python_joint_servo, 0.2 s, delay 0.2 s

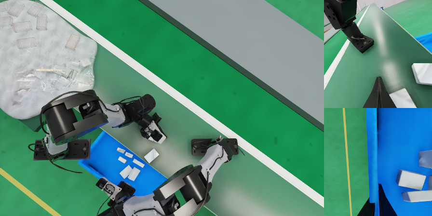R joints 119 135 83 -29 18 63, -170 97 -75, 20 27 -94, 81 -59 0, 4. L joints -65 117 41 34 52 52, 49 -96 16, -52 -74 -42, -72 65 -26, 0. Camera -4 -5 849, 20 -10 -97, -2 -100 10
right.servo_j([2.072, 2.349, 1.455, -0.512, 0.321, 1.102])
right.gripper.move(0.004)
left.servo_j([-1.130, 2.039, 0.724, 0.599, 0.914, 0.903])
left.gripper.move(0.000)

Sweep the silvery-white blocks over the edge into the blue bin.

right.gripper.move(0.000)
left.servo_j([-1.319, 1.972, 0.540, 0.879, 0.706, 0.710])
